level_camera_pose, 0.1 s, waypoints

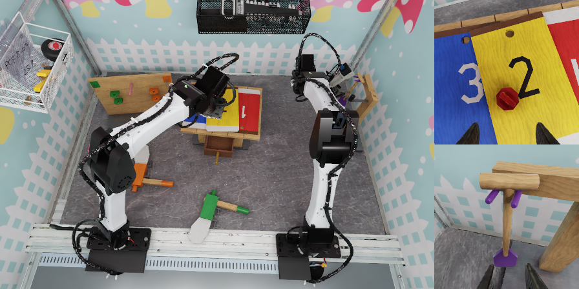R 448 754 641, 91 37 19, 21 0 -98, 29. L -17 723 547, 15 82 55, 96 1 -29, 51. Camera 922, 0 87 48, 100 0 0
R612688410591537519521500402029 L496681387515582555596501471051

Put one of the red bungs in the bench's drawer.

R612689410591537520522500402029 L497682388517582555595500470052
